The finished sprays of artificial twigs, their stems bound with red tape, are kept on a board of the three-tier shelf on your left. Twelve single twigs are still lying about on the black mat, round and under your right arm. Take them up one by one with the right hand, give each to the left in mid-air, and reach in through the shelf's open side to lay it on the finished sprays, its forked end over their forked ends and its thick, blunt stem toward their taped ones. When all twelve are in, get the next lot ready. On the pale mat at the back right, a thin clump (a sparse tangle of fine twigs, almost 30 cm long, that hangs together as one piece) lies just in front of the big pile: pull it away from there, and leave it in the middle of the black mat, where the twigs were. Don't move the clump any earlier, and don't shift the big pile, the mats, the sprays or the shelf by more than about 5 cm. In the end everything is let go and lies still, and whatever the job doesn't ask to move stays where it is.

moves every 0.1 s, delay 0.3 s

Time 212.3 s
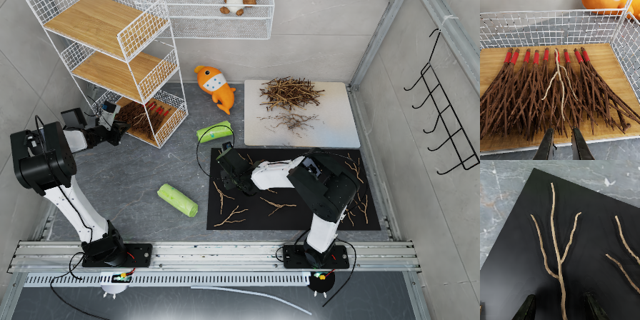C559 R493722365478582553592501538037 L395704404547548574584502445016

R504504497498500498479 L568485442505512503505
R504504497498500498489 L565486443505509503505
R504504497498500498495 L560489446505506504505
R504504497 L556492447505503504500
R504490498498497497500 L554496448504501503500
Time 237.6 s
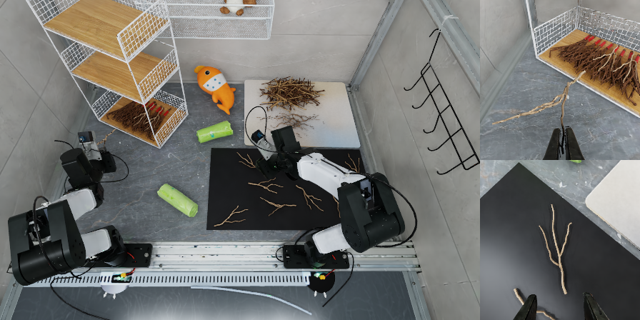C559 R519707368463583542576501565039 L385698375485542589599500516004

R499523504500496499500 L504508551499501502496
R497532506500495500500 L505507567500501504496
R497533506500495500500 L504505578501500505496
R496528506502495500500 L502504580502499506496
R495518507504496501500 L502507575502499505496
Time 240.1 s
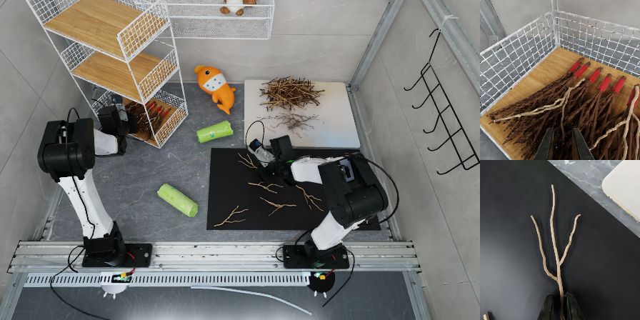C559 R518722370459582541572502569010 L390711424487544589599507512016

R503502499499501498490 L504490474
R503502499499501499495 L510480451499502500500
R503502499499501499495 L514464438500504501500
R501489499499500499495 L524458432499510502500
R500476499499498498495 L531463431496516504500
R491456501500486497496 L542475430492526505500
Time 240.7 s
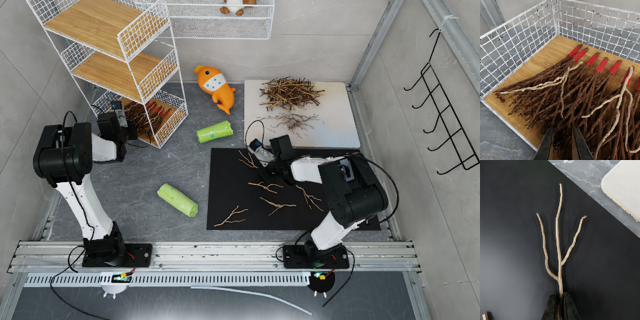C559 R518722370460582540572501569005 L393706408487545588599507510016

R481439502501474497496 L550487427488532506500
R467435506504460499496 L559498427488536506505
R460441503504450501496 L565505426488538505505
R457459495502444503496 L571511428490537504505
R455473489501441505496 L572513429492535504500
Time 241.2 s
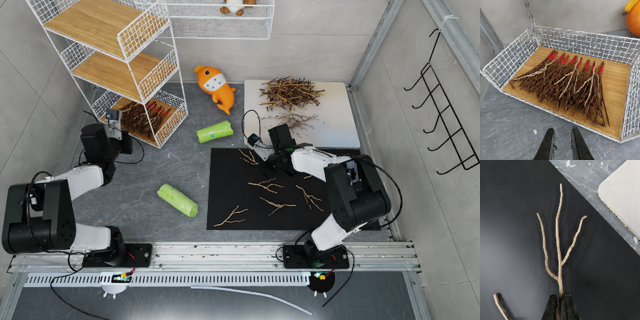C559 R518709373463587533562496578005 L405690387506543590598515486018

R455477488503440509496 L574514432495533503500
R453473489505439514496 L571514436497529502500
R453470492508441520496 L567514442499525502500
R453469492509443523496 L561513447501520502500
R459472490508451524496 L545511460502513502500
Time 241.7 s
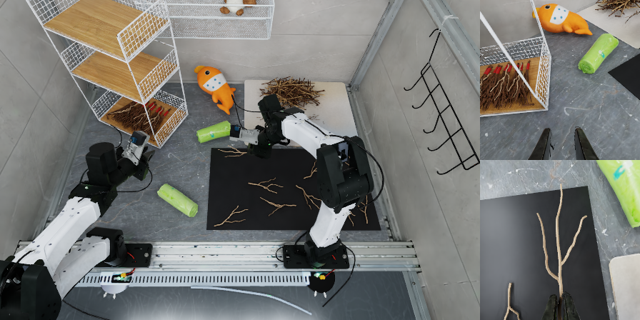C559 R504700376452587502496495600005 L439687360548543576577521440022

R464473489507459523496 L532508471503507501500
R474476488505472520496 L512505489
R480478489503483516496 L501502500502496499500
R485480491501491513496 L495501504501495498500
R485481495501495512496 L494502504501495499500
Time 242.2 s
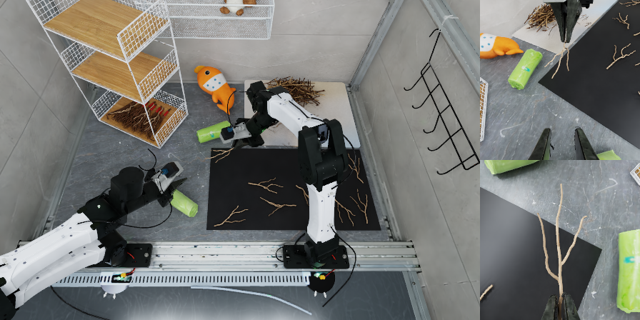C559 R495697376443580481450485585005 L459688344564542564560525424022

R485482498501496511496 L495503502500497499500
R485482499501497511496 L495502501
R486483499501498510496 L496502500
R490488499500499508496 L497501500
R493491499500499505496
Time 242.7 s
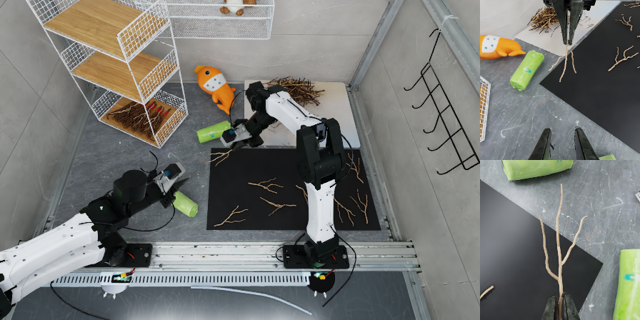C559 R493695375441577478446482582005 L458689345562541567563525426022

R496494501501500503496
R498496501
R499498501
hold
hold
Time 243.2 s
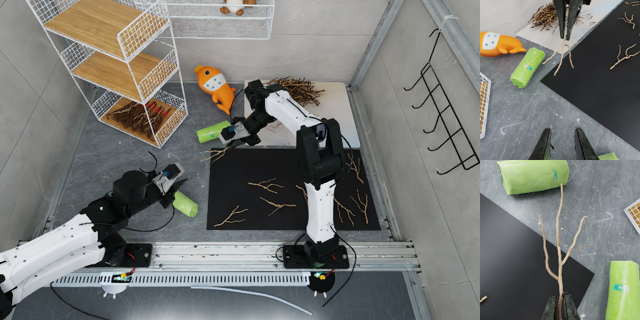C559 R491693374437574477446479582005 L457689346561541567564525427022

hold
hold
hold
hold
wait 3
R502502500
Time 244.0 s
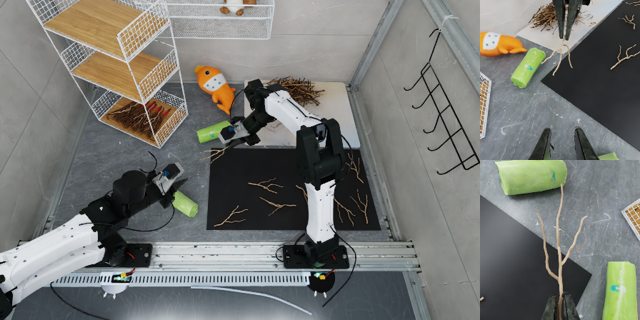C559 R490692375436574478446478581005 L457689346561541567564525427022

R502502500
R502502500
R501502500 L508500511499506501500
R501502500 L515499523498511502500
R501502499 L530495536499517502500
R501502499 L545484542502523498500
L550473536507521494500
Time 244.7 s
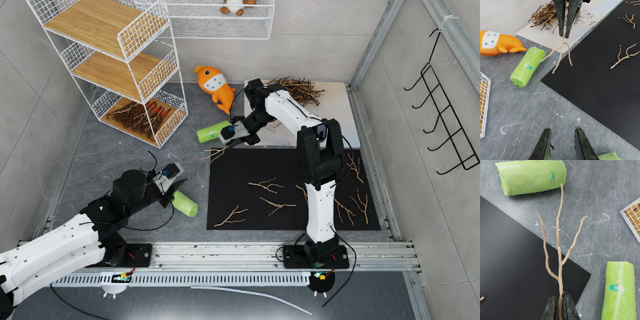C559 R490692375436574478446478582005 L457694350560549563562522424022

L545470528510516492500
L532471515511511493500
L520477508509507495500
L514482503507505496478
L512484502506504497478
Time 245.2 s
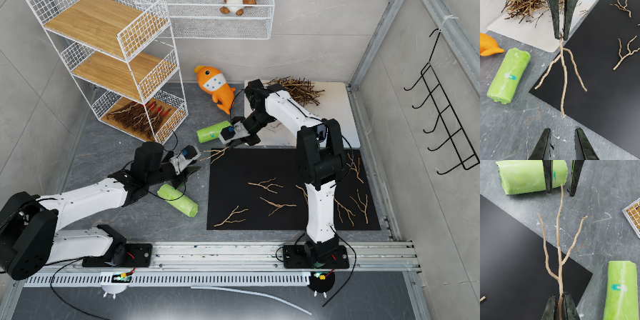C559 R491692374437574478446479582005 L468694361569550552549520415022

L511485502505504497492
L510486502504504497500
L509488503504503497500
L508488503504503497500
R499500500499500501524 L507488502504502497500
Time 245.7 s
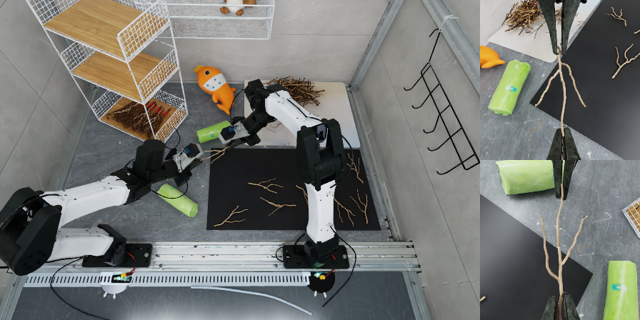C559 R491692374437574478446479582005 L469693361570549552548522415000

R499500500499500501524 L506488502503502497500
R499500499499500501518 L505490502503501498500
L497503500
L494512498497498503500
L494513497496498503500
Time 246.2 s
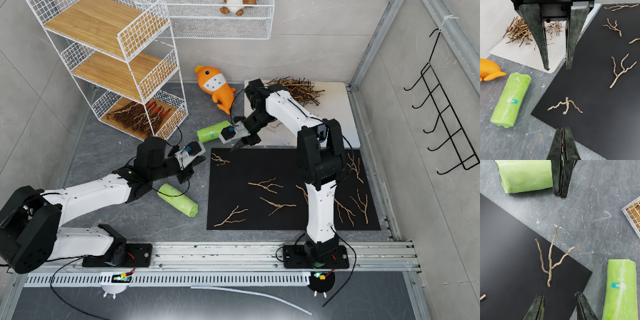C559 R491692375437574478447479582027 L473687362575542552546525414000

R508491502 L494513497496498503500
R517482504499501500500 L494512497496498503500
R528485499497508496506 L482511494497497503500
R536490493496514493506 L470508492497496502500
R542510477493525488514 L450505492498493500500
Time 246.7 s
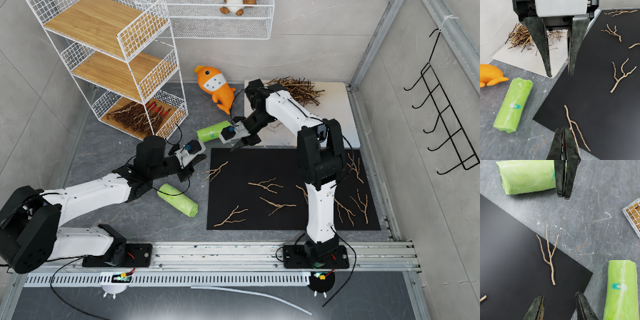C559 R492691374437574477447480582027 L473688362574543551545524414000

R544527468492534484511 L438502494498491498500
R544540467492543483516 L431505490497489497500
R543545475495548483511 L430508485495488497500
R537539488498545486512 L432510476494487496500
R531531499501541489507 L435512470493486495500
